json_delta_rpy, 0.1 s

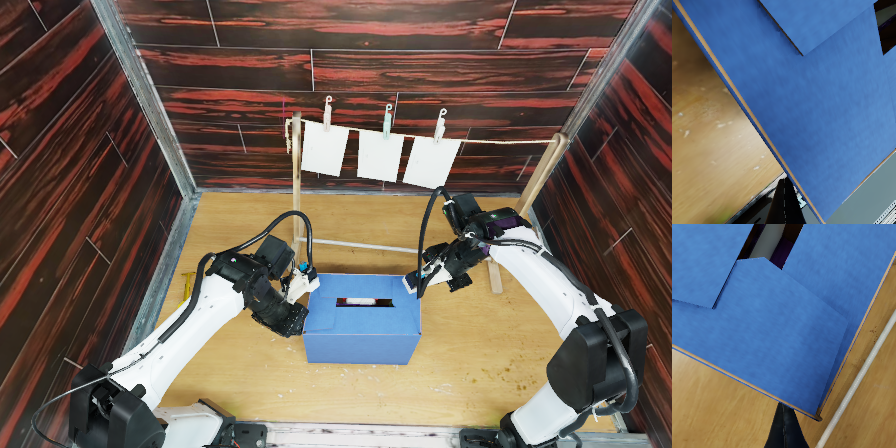R 302 -140 182, 2 41 -91, 88 43 21, 0. L 187 141 173, -5 -40 -91, -51 -78 37, 0. Camera -101 53 893, 63 2 -78, 3 -100 0

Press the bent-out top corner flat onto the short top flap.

{"left": {"rotation": {"roll": -0.2, "pitch": 0.0, "yaw": 0.1}}}
